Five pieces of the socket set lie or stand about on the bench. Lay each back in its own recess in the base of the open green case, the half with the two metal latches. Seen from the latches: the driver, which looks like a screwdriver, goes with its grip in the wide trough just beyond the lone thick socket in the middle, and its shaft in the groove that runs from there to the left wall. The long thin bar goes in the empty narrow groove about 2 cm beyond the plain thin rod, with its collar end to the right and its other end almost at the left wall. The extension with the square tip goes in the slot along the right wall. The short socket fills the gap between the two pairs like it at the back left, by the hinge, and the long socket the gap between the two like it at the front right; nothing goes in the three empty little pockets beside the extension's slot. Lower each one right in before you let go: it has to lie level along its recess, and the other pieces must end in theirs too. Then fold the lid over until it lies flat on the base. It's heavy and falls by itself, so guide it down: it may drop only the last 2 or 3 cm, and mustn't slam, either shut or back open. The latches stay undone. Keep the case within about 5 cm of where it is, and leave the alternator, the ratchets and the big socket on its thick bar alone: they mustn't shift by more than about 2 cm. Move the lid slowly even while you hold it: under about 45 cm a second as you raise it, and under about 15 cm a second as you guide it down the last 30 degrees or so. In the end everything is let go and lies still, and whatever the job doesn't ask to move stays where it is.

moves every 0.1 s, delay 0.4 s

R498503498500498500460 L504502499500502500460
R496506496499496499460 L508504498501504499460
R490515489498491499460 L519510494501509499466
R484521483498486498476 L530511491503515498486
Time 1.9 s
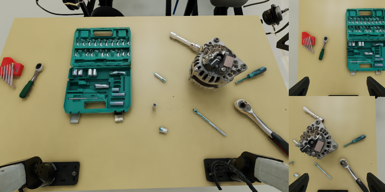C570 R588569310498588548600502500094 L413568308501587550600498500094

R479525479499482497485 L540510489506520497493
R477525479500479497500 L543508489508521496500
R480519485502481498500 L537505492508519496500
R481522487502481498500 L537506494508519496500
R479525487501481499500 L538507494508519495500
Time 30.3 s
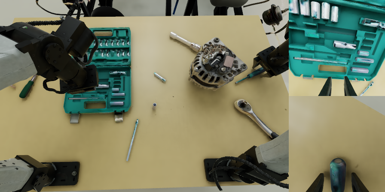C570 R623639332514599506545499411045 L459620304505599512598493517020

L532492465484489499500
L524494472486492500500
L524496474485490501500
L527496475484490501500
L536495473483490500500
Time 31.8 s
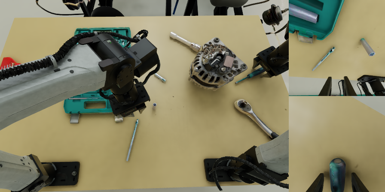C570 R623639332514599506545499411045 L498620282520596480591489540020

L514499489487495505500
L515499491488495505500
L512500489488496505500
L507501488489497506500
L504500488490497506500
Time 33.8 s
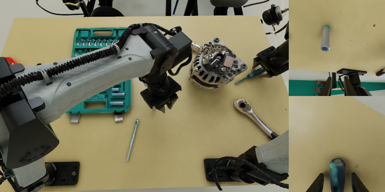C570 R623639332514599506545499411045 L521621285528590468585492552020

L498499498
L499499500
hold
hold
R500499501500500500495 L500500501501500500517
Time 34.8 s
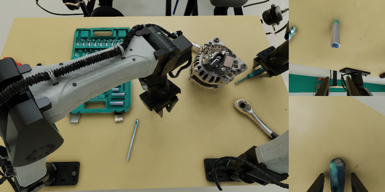C570 R623639332514599506545499411042 L520621282524590463585499552032

R500499501500500500492
R500499501500500500492
R500499501500500500492
R500499501500500500492
R500499501500500500492
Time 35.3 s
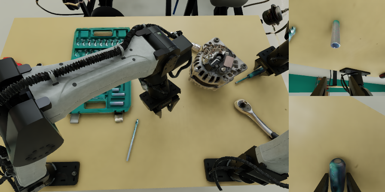C570 R623639332514599506545499411028 L520621282524590463585499552036

R500499501500500500495
R500499501500500500506
R500495501 L498503502
R500491501 L496506505
R500484501501502500500 L491513512
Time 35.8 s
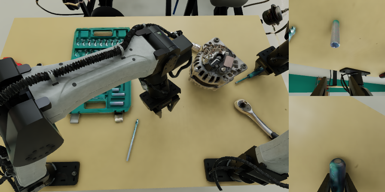C570 R623639332514599506545499411022 L520621282524590463585499552036

R499480499502504499500 L486521517
R499479498506509498500 L482528523
R499479499510513497500 L481532524
R499486498509511497500 L488526518
R499496498509515498500 L492522513
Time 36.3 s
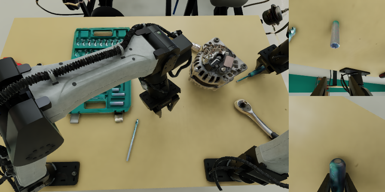C570 R623637333515599507545499411022 L519622283524590463585499552036

R501503501511519497500 L494519511502502499500
R501505502513523497500 L494517510
R503502504513526497500 L494516509
R505498508513528497500 L495514507
R506498509512529498500 L496512505
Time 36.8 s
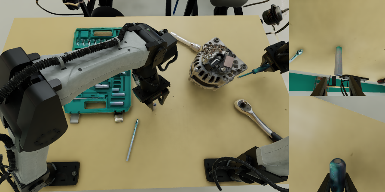C570 R623631331518598513534506406022 L514628290523589462584501554036

R504500506509530499500 L497511504
R504501503507531501500 L496511504
R503501502504531502500 L496511504
R503502502502531503500 L497510504
R503502502498530504500 L498506504
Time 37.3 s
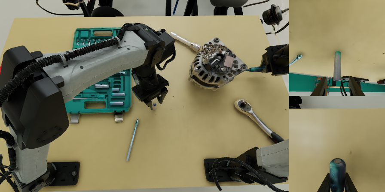C570 R623632331521596517504517401022 L513630291524589462585500553036

R502505500494529505500 L499503503
R500512495488528507500
R498517489483527508500
R497518486481524508500
R496519484481521507500
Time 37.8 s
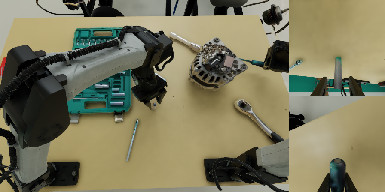C570 R624628334522596517469523408022 L512632292524590462585500553036

R495522482483516506500
R495523482486511504500
R495523483488508503500
R496522486490505502500
R497522489492503501500
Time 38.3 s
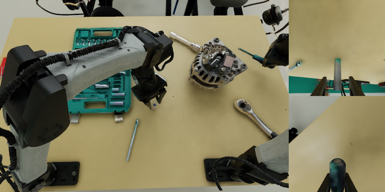C570 R625630336515599502443510418022 L512633292523590463585499552036

R498523490492502501500
R498523490493502501500
R498524490493502501500
R498522490493502501500
R498522490493501501500
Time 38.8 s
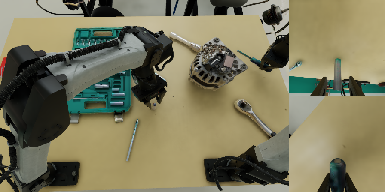C570 R624633334512599495438504422022 L512633292523590463585499553036

R498521491493501501500
R498521490493501501500
R497521491493501501500
R497520491494501501500
R498517491494501500500
R499511493496501500500
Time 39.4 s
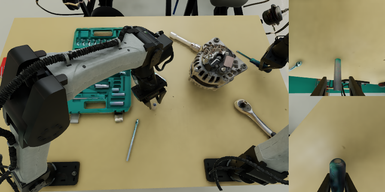C570 R624634334512599494437503422022 L512633292523590463585499553036

R501504497
hold
hold
hold
hold
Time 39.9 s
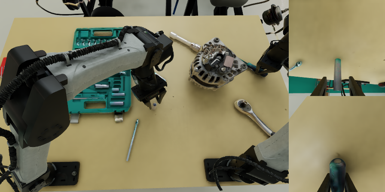C570 R623639332510599489437498423022 L512633292523590463585499553036

hold
R500499501500500500524 L500499499500500500495
R500499501500500500524 L500499499500500500495
R500499501500500500515 L500499499500500500492
L500499500500500500492
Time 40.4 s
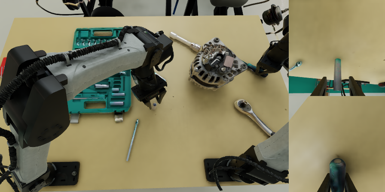C570 R624639331511599488436498423022 L512633292523590463585499553036

L500499500500500500492
L500499500500500500492
L500499500500500500492
L500499500500500500492
L500499500500500500492
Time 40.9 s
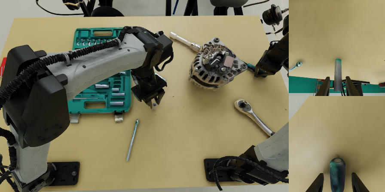C570 R624639331511599488436498423045 L512633292523590463585500553025

L500499500500500500494
L500499500500500500495
L500499500500500500495
L500499500500500500495
R499494500500496499500 L500494500502502499506
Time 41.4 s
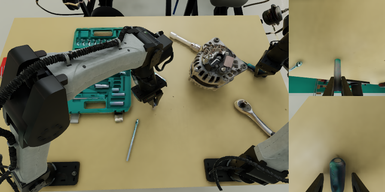C570 R624639331511599488436498423045 L512633292523590463585500553012

R499488499499491499500 L501488500503504498500
R500478499499484498500 L499478501508510496500
R500469498498477498500 L497468502512515493500
R501466497498472497500 L494463504516519490500
R500464495498470496500 L492460506519522488500
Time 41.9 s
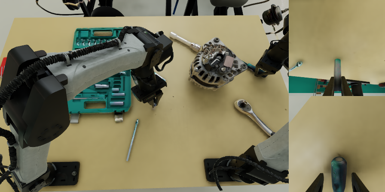C570 R624638332512599489437499423045 L512633292523590463585500552012

R500465495499469496500 L488465505520523488500
R501465496501468495500 L485473504519524490500
R502471497501468495500 L485481506519524490500
R501478496501468495500 L487483511520524489500
R501485496501468495500 L489484513522524487500
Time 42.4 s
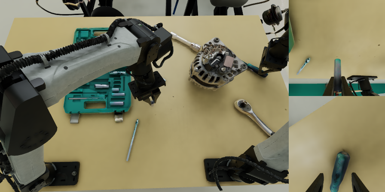C570 R624634332516598489458497409046 L510625293524592470592488537012

R501489499502467495500 L491484515523524485500
R503487503504467494500 L493485516524525485500
R504485506506467493500 L495486517524525485500
R505484507507467493500 L496486518525525484500
R505485508507468493500 L496486518525525484500
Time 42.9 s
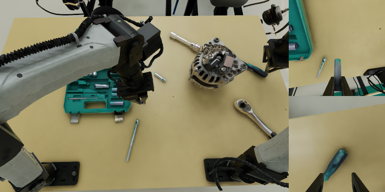C570 R623629331521597493492495400046 L501620292524594477597477509012

R505485509508468494500 L496486519525525484500
R505486509508468494500 L497485520526525484500
R505486509509468494500 L498487519526525484500
R503485510510467495500 L498487518526525484500
R503485511511467496500 L499488518526525483500
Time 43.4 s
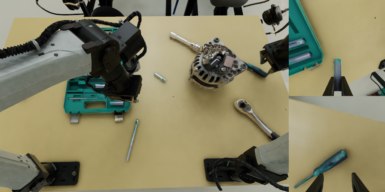C570 R623628330525597501528494404046 L494618293531594487592467478012

R504485511511468496500 L500488518526526483500
R504485512512468497500 L501487518525526482500
R503485512512468497500 L502486518525527482500
R502485512512467497500 L503485517526527482500
R501484513513467497500 L503485516526527482500
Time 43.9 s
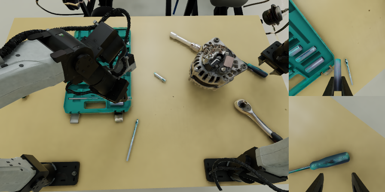C570 R622628330525596512560494420046 L487618295539592495578465449012

R500484513513467498500 L502487515526527481500
R500483513514467498500 L502489515526527481500
R500483513514466499500 L501492515527527482500
R499483512514466499500 L502493515528528482500
R499483512515466499500 L502493515528528481500
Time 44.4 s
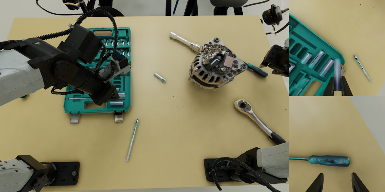C570 R623629330520595523584496445046 L481619297549587500557467425012

R497483512515466499500 L502494515528528481500
R497483511515469499500 L506496513526525483500
R497483512514473499500 L510498512523522485500
R497483511514477499500 L512500510520519487500
R497484511513481499500 L512501510517515488500
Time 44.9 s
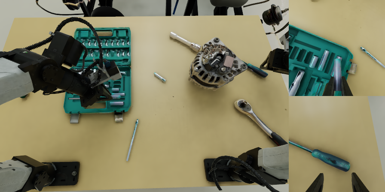C570 R623628330508594532597500477046 L475623298560580500531476408012

R498484511512485499500 L510500510513511490500
R498484510512483499500 L510500509512510490500
R499485510512481500500 L510500510511509491500
R500485509512479500500 L510502509510508491500
R499485510512476501500 L510501508508506492500
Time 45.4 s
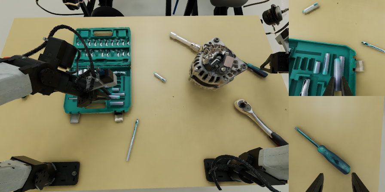C570 R622628331498593538600501502046 L475625299568573499510490401012

R497487509511472503500 L509498508507505492500
R495490508510469504500 L509495508507504493500
R494493505509468505500 L509495508506503493500
R492493503509467505500 L509495508506503493500
R491491502509467505500 L508495508506503493500
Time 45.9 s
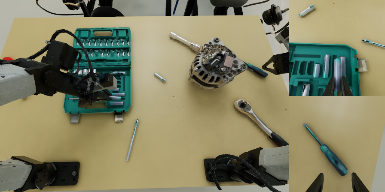C570 R623626332491590542598499522046 L475628299570571498503494400012

R490491501510466506500 L507496506505502495500
R490491500510467506500 L505497505504501496500
R489492499509471507500 L503498503502501498500
R489492498508476507500 L502498502
R489492498507483506500
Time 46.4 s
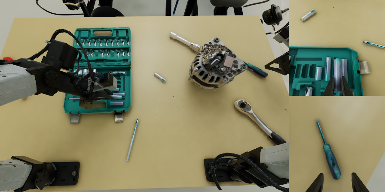C570 R624625333475588540584499554046 L476627300573569499501497400012

R490492499506489506500
R492492499505494506500
R494492501505496506500
R494493501505498506500
R494493502505498506500
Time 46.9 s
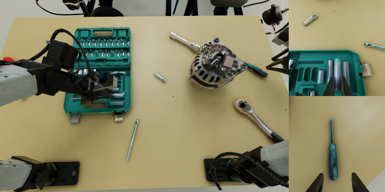C570 R623625333463586534566499575046 L477627301574567500500500400012

R495494502505499505500
R496495502503499504500
R497497501502500502500
R498498500
hold
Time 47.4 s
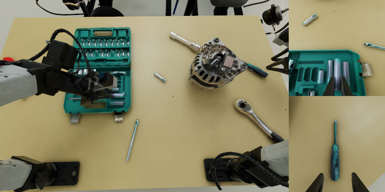C570 R622624333460585535563499577046 L477627301574567500500500400012

hold
hold
hold
hold
R500504499 L500502500
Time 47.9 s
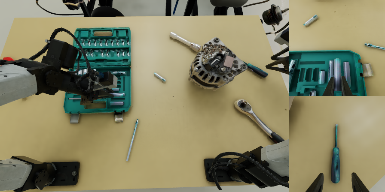C570 R621623333457583536563499578046 L478626302575567500500500400012

R500507498 L500502499
R501517497 L501503498
R503524498500501499500 L502504498
R505528500 L502506497
R506529502502502498500 L502507497
R506525503 L501508497
R506524503 L501509496
R506521505 L500510496
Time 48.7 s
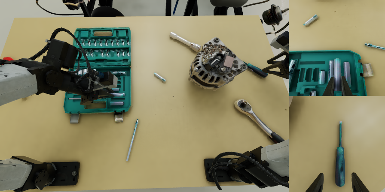C570 R620627331455583535563502578046 L478626302575567500500500400012

R505519504 L500512495
R504517503 L500514495
R503513503 L500516494
R503511502 L500516494
R502510502 L500515494
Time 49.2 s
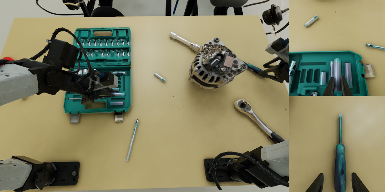C570 R621634331457583536564500577046 L478627302575566500499501400012

R502510501 L500515494
R502510501 L500515495
R502509501 L500514494
R501506501 L500513494
R501502500 L500510494
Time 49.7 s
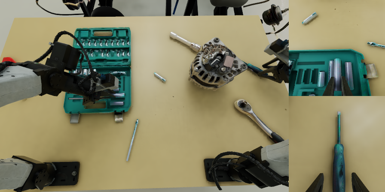C570 R621635331457583537564499577046 L478629302575566500499501400012

L500509494
L499509494
L499509493
L499509493
L499507494
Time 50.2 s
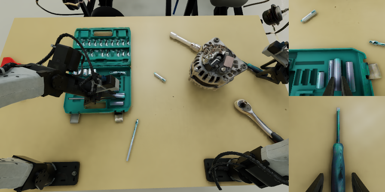C570 R621637331457583537564499577046 L478631302575566500499501400012

L500503498
hold
hold
hold
hold
